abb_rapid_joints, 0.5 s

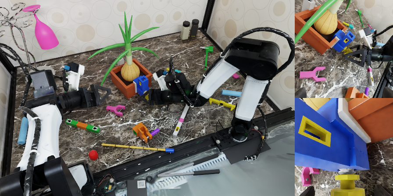R joints 44 98 26 40 0 43, 283 -27 41, 61 59 -52, 25 -77 -58, 77. L joints 1 56 40 -33 54 6, 243 175 198, 40 -80 -45, -58 -60 55, 95. Camera -237 166 730, 59 -21 -78, -34 -94 0
T_ROB_R: MoveAbsJ [44.5,97.6,26.3,40.0,0.5,42.7], vmax, fine, tool0;
T_ROB_R: g_MoveTo 77.0;
T_ROB_L: MoveAbsJ [0.6,56.5,40.2,-32.5,54.0,5.7], vmax, fine, tool0;
T_ROB_L: g_MoveTo 94.6;

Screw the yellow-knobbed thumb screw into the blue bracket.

T_ROB_R: MoveAbsJ [52.4,95.1,34.3,19.0,20.6,29.7], vmax, fine, tool0;
T_ROB_R: g_MoveTo 78.4;
T_ROB_L: g_MoveTo 94.7;
